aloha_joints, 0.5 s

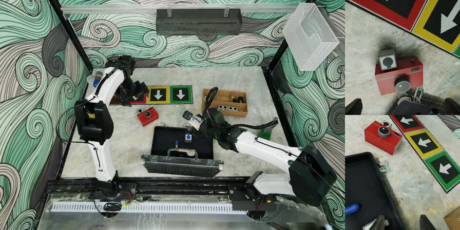R joints 42 75 40 -1 -3 -23, 278 -38 136, 56 58 -59, 82 -50 28, 37. L joints -8 117 109 -76 10 -37, 408 215 136, 7 -19 -98, 45 -87 20, 90. Camera -136 26 888, 52 2 -85, 1 -100 -2
[-0.145, 2.037, 1.896, -1.321, 0.171, -0.647, 0.99, 0.741, 1.316, 0.698, -0.013, -0.051, -0.404, 0.41]

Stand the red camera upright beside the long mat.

[-0.197, 2.265, 2.172, -1.598, 0.224, -0.786, 0.99, 0.741, 1.316, 0.698, -0.013, -0.051, -0.404, 0.41]
